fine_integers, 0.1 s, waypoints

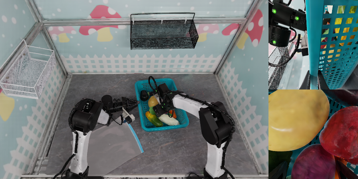R 403 -128 37, 34 0 -94, 46 -87 16, 87. L 405 33 103, 23 -97 0, 0 0 -100, 12. Camera -121 48 887, 63 0 -78, 0 -100 0
40294,-12787,3697,29185,7585,5118,8669,40513,3276,10267,-2490,20994,-20977,1226

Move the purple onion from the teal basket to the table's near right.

40661,-12881,2812,29360,7695,5323,8472,40517,3275,10270,-2485,20992,-20975,240
